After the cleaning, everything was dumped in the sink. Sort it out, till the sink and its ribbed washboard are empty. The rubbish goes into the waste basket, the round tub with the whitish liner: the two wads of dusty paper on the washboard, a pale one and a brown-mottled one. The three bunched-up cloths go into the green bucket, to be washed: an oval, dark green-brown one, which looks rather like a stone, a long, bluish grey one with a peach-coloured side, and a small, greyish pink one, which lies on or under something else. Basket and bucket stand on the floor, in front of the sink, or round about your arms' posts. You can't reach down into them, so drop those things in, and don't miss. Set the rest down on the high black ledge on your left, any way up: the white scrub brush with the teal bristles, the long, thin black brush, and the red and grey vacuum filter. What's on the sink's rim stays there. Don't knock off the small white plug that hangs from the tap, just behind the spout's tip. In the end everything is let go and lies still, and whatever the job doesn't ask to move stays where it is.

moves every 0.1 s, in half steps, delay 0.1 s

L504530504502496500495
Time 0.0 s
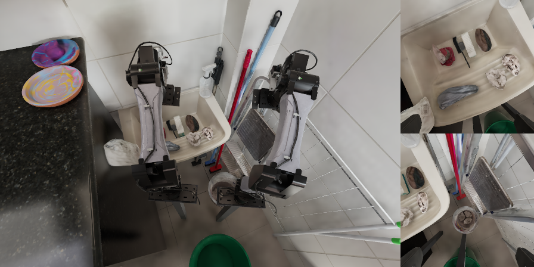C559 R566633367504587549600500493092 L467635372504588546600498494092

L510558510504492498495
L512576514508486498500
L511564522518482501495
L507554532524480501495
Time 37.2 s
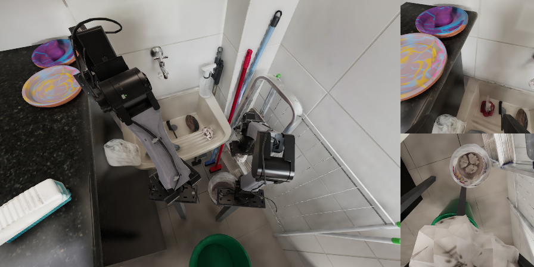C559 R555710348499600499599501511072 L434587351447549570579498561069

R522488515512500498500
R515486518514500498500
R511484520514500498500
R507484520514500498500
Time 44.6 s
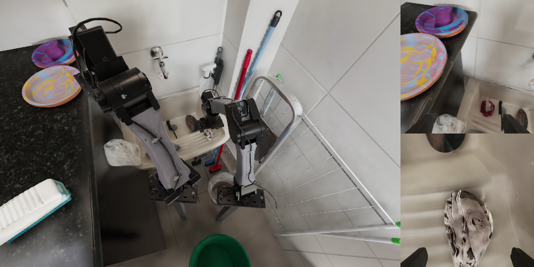C559 R517715387496599512595501531083 L434587351447549570579498561069

R494538514508502502500
R496540512506500502500
R498540506
R500536504
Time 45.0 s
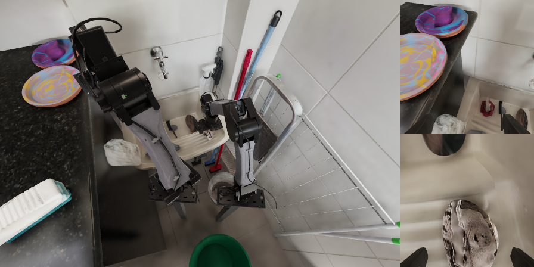C559 R516719389495599513595501530083 L434587351447549570579498561069

R500532504
R500532506
R500532504
R500528502
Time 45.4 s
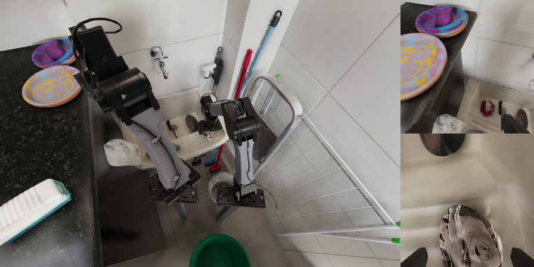C559 R516722389495599513595501530083 L434587351447549570579498561069

R500522502504500502495
R500518502504500502495
R500516500504500502494
R502516498502500502494
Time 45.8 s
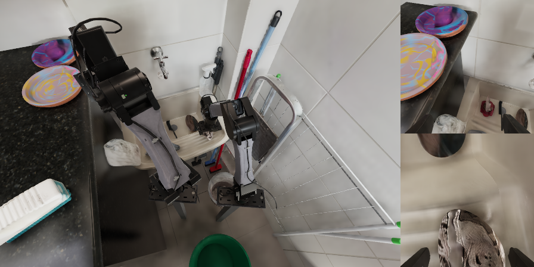C559 R516723390495599514595501530077 L434587351447549570579498561069

R502516498502500500494
R502512500502500500494
R502508504502500500494
R500502502502500500494
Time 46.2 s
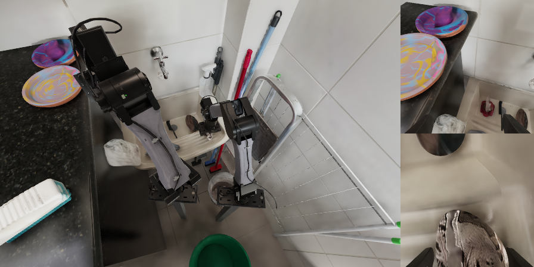C559 R516725389495599514595501530069 L434587351447549570579498561069

R500500502502500500494
R502500500500500500494
R502498500500500500494
R500498500500500500494
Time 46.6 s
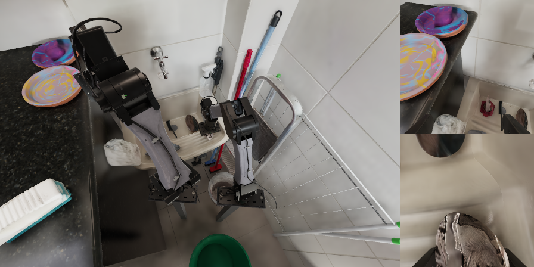C559 R516726389494599515595501530060 L434587351447549570579498561069

R500498500500500500494
R500498500500500500494
R500498500500500500494
R500498500500500500494
